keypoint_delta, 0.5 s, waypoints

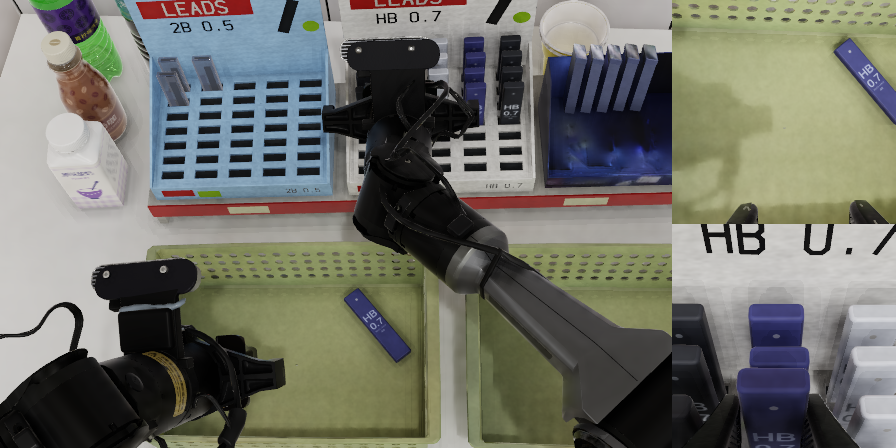R -9 740 527, 3 52 85, 100 -1 -3, 19. L -160 696 230, 20 88 43, 98 -20 -4, 30. Camera 879, -9 89 45, 99 10 0

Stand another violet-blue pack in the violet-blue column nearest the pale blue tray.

R499515500513499499490499500 L500500500496501500504499500
